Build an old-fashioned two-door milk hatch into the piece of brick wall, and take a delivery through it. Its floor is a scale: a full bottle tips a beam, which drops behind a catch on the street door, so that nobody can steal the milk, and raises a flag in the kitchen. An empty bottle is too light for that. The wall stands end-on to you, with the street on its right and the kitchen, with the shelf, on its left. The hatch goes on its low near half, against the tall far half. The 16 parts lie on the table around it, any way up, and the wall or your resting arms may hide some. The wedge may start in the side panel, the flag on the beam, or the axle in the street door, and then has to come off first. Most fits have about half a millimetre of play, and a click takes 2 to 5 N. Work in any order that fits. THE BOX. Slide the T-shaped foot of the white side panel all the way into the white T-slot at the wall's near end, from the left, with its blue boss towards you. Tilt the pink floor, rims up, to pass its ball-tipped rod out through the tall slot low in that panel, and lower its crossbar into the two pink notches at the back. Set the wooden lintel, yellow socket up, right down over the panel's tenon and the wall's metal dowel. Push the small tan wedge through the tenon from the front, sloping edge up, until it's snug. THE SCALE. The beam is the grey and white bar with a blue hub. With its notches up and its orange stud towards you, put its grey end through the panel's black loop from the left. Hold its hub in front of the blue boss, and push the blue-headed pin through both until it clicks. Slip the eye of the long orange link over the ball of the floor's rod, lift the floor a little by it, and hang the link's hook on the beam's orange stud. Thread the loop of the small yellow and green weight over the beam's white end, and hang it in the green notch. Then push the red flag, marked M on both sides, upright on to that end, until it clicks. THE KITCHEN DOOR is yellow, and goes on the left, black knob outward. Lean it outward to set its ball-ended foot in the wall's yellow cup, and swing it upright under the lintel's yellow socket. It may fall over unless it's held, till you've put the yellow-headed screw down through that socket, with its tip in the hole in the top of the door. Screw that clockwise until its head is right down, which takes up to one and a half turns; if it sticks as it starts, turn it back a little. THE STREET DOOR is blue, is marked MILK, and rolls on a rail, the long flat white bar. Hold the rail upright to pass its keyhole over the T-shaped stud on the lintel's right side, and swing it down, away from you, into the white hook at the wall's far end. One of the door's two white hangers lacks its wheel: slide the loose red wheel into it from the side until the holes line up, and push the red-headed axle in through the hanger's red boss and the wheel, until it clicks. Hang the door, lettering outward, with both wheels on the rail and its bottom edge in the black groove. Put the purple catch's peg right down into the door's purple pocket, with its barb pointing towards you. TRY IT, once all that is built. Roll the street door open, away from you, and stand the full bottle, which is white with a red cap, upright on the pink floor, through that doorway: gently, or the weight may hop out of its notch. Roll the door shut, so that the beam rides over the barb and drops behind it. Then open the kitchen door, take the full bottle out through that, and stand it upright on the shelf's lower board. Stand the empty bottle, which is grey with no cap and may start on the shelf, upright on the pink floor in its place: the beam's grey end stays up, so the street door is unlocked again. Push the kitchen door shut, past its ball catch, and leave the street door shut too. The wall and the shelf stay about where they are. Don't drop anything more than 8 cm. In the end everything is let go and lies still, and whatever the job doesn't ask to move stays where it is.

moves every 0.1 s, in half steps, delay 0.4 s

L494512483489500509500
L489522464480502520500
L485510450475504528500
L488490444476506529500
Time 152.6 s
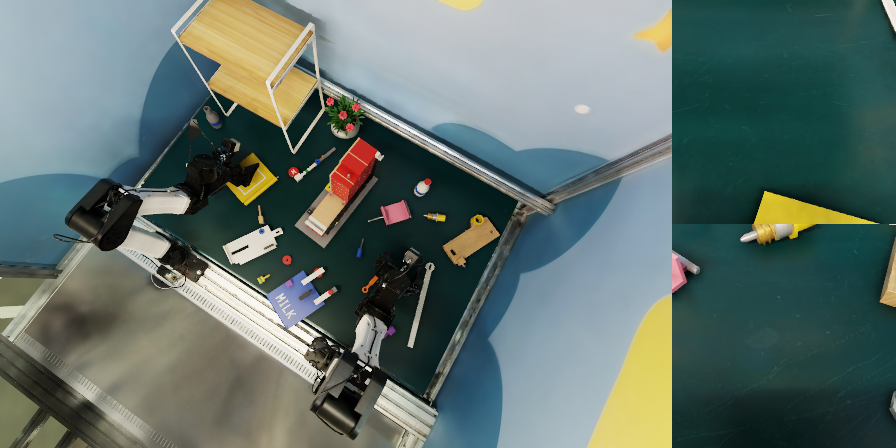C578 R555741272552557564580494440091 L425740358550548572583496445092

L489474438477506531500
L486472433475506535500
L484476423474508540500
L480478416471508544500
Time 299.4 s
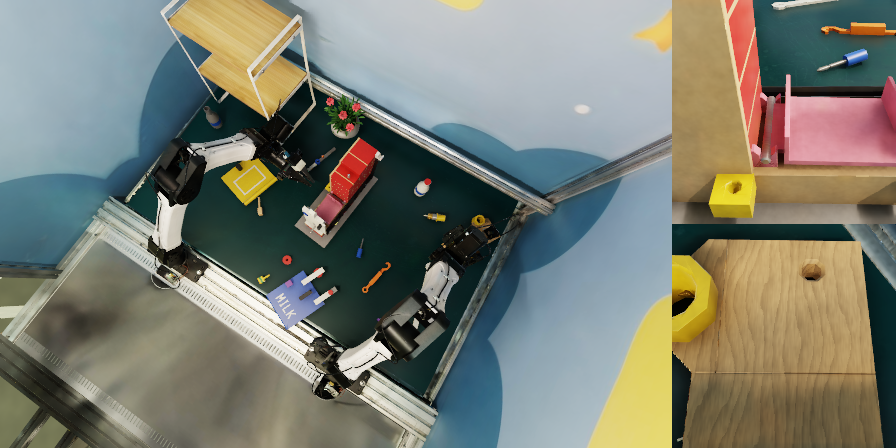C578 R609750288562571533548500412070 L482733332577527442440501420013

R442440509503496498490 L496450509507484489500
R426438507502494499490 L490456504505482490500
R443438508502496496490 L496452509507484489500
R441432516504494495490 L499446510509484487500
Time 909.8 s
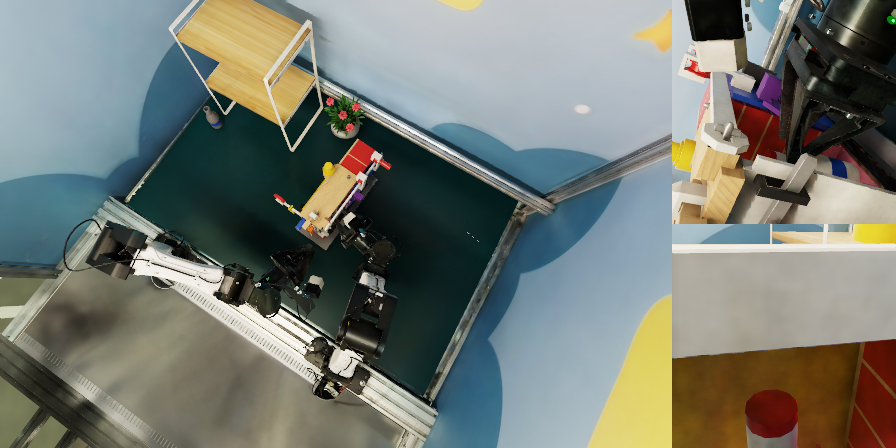C578 R501721304432502573573499568029 L484706277570522568518586453017

R508486471
R509490473
R507492474498500501500
R507492474
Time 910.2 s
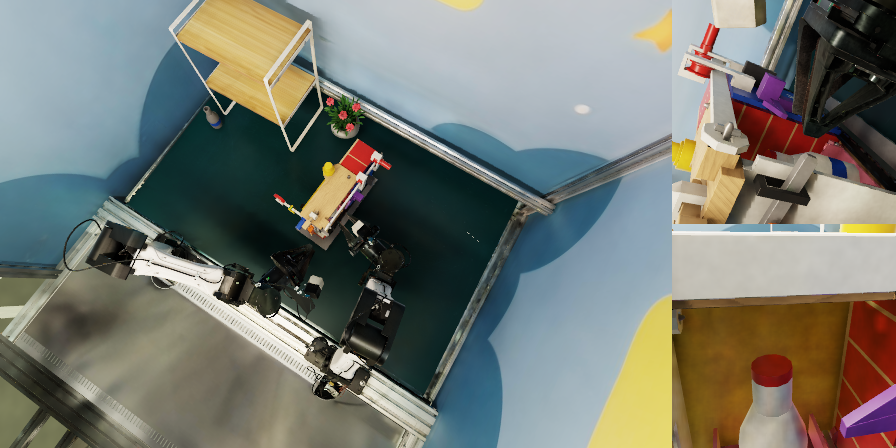C578 R505720299432501573573498568029 L484706277570522568518586453017

R507490477
R504488481
R499490484
R496490486
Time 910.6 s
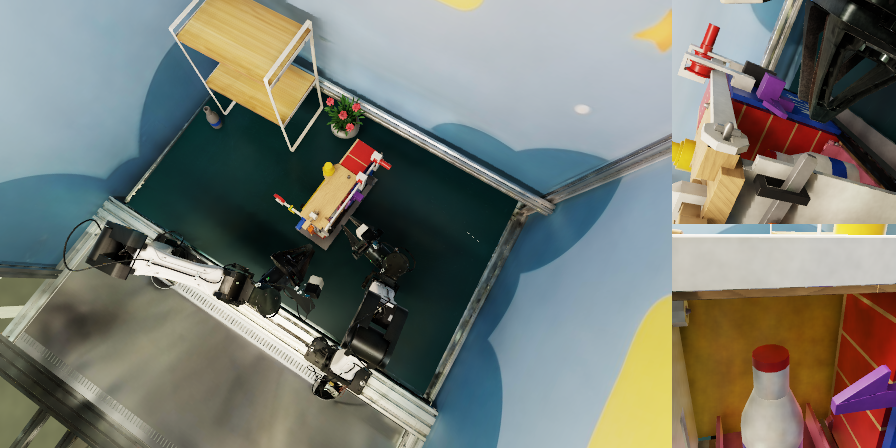C578 R508720297432501574574499568029 L484706277570522568518586453017

R494490487
R494490487
R494490487
R496490490
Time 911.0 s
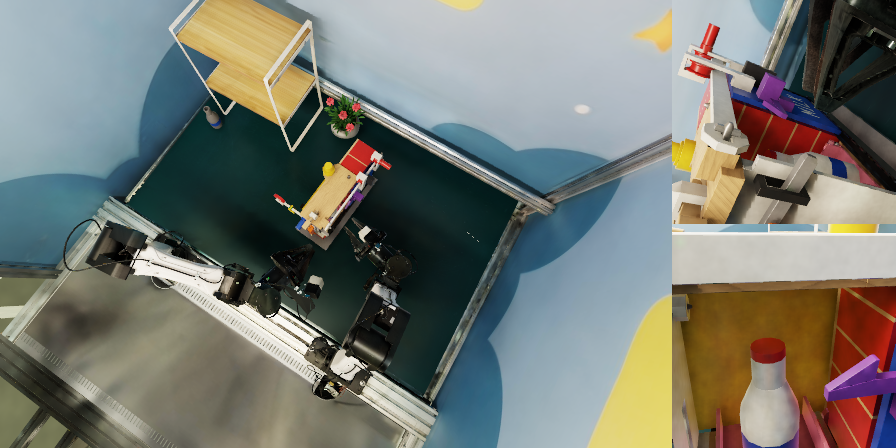C578 R509720296432501574574499568029 L484706277570522568518586453017

R497494495
hold
hold
hold
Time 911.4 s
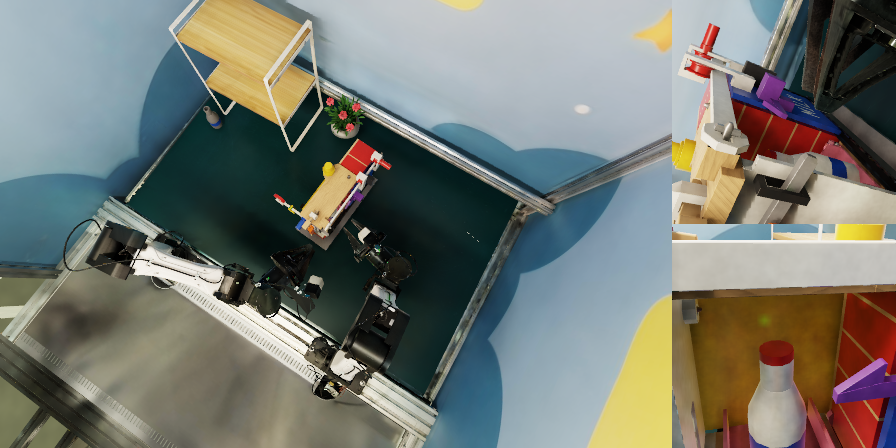C578 R509719295432501573573498568029 L484706277570522568518586453017

hold
hold
R507510500493500500500
R513516501486500500500
